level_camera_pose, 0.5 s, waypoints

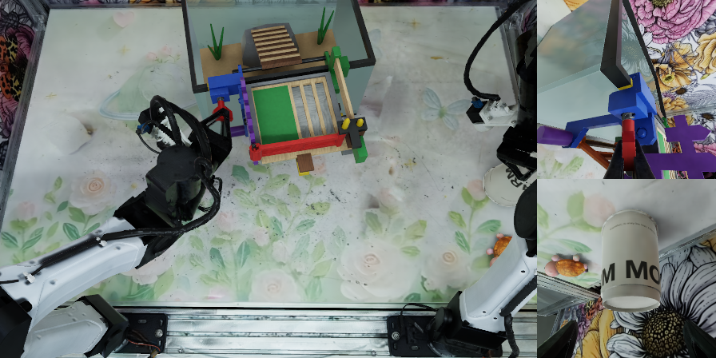R 463 704 300, 38 87 -32, 65 0 76, 94. L -91 656 355, 31 21 93, 43 -90 6, 8. Camera 844, -1 94 34, 100 2 0
R616676325538587468565500576094 L477664339531521593543410506008

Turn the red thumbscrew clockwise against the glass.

R616676325538587468565499576094 L477664339529523593552415505000
